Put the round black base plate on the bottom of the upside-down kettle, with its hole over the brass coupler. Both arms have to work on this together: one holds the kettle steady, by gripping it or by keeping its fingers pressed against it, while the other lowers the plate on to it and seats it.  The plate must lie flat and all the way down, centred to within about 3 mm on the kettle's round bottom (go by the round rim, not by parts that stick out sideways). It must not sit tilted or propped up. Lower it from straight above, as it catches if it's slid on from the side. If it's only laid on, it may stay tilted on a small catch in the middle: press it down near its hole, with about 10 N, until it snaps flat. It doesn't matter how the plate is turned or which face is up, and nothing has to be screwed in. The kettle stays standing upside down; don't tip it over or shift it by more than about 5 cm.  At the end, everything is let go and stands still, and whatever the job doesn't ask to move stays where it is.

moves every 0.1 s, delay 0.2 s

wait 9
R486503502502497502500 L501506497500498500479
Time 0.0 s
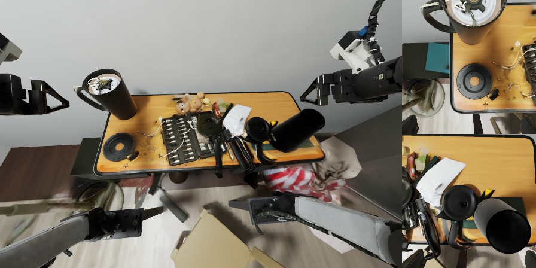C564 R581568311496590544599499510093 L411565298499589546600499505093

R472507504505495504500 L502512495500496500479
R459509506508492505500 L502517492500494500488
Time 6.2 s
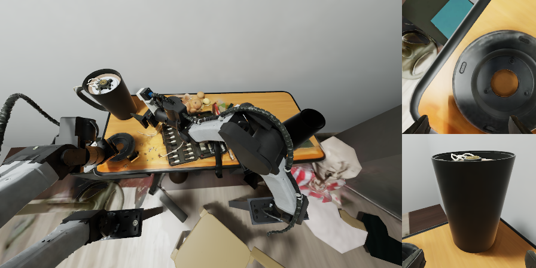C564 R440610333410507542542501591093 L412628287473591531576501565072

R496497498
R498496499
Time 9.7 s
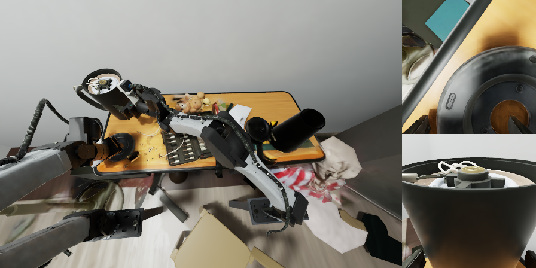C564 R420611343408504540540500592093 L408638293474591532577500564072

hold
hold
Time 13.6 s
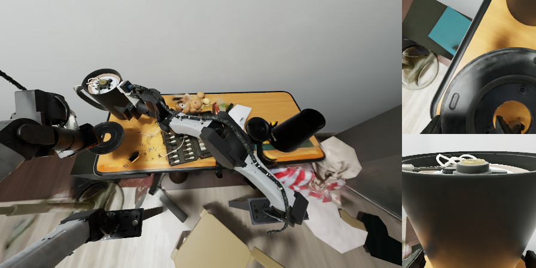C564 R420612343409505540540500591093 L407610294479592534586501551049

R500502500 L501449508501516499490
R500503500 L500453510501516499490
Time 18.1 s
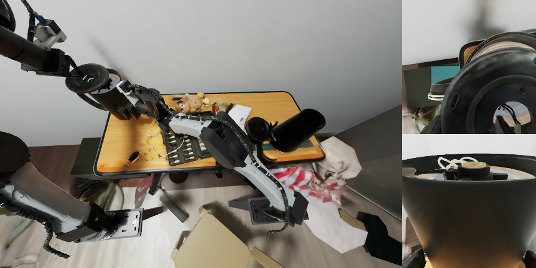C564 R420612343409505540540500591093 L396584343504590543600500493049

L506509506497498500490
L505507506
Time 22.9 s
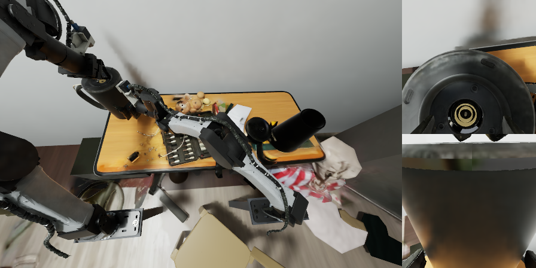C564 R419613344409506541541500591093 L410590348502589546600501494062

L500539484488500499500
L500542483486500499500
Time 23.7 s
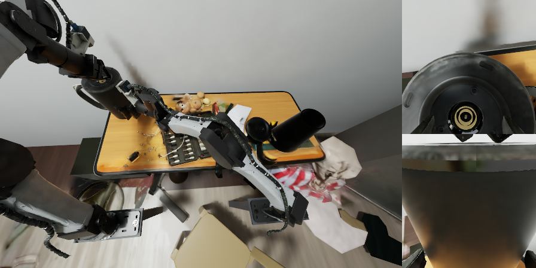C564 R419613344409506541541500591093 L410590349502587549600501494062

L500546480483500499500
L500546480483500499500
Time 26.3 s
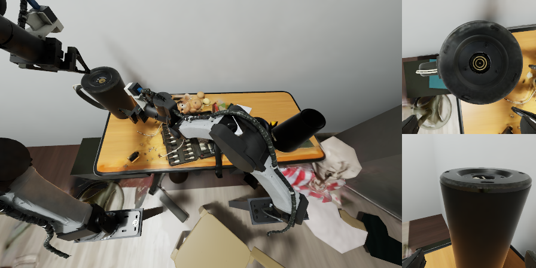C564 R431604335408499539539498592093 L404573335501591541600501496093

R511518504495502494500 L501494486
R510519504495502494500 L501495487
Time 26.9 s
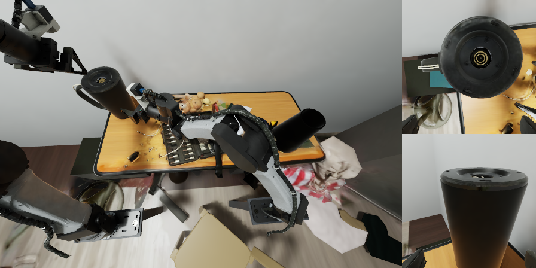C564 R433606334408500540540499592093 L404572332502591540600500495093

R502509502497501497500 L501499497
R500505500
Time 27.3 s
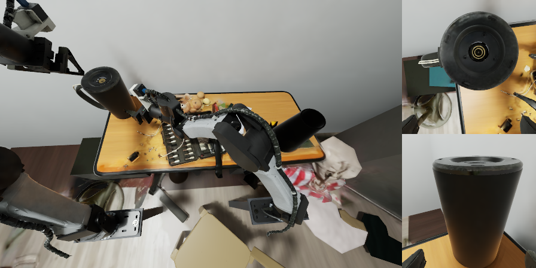C564 R434608336409504540540500591093 L404570330502591541600500494093

L500502502
L499502502
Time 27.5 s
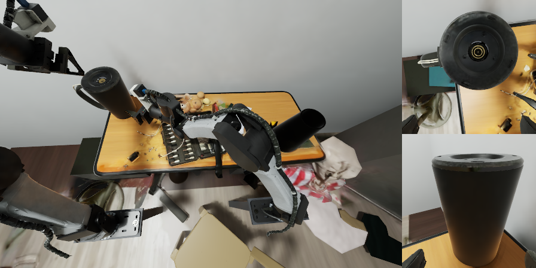C564 R434609335409505540540500591093 L404570330502591541600500494093

L499502502
R500498500 L500502502
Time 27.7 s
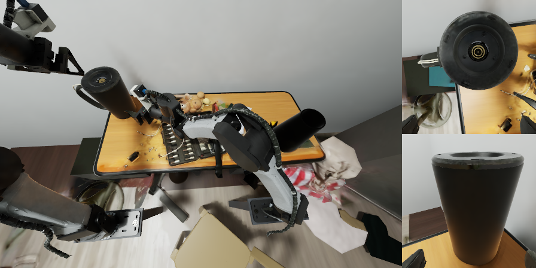C564 R434609335409505540541500591093 L404570330502591541600500494093

L500502502
L499502501
L499502502
L500502502
L500502501
L499502501
L500502501
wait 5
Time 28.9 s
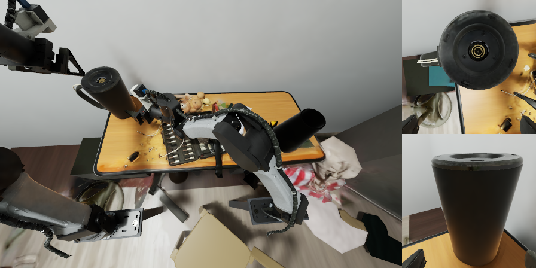C564 R434609335409505541541500591093 L404571330502591541600500494093

hold
hold
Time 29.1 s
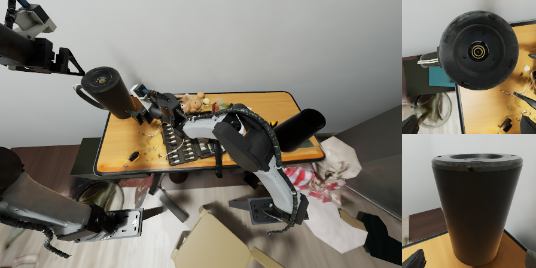C564 R434609336409505541541500591093 L404571330502591541600500494093

hold
hold
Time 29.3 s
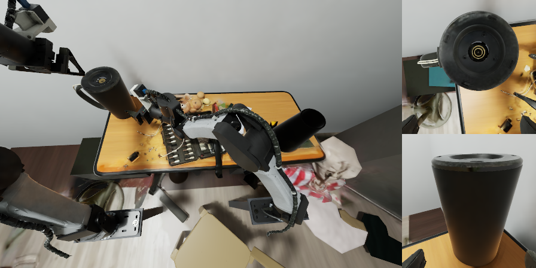C564 R434609336409505541541500591093 L404571330502591541600500494093

hold
hold
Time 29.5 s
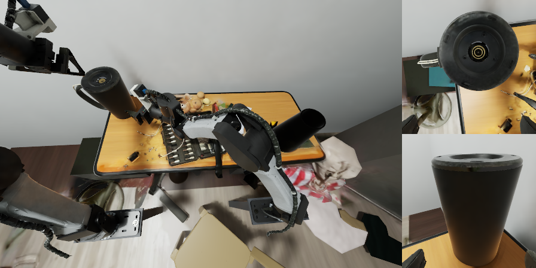C564 R434609336409505541541500591093 L404571330502591541600500494093

hold
hold
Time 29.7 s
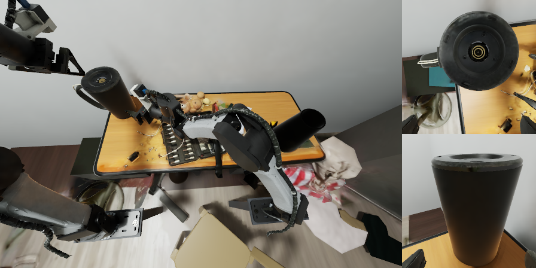C564 R434609336409505541541500591093 L404571330502591541600500494093

hold
hold
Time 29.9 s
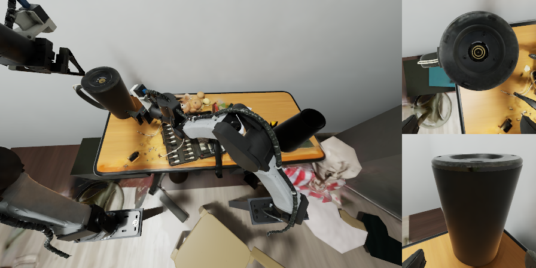C564 R434609336409505541541500591093 L404571330502591541600500494093

hold
hold
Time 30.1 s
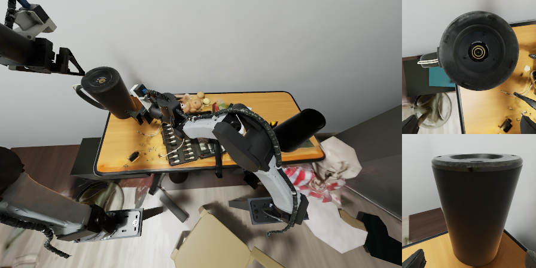C564 R434609336409505541541500591093 L404571330502591541600500494093

done
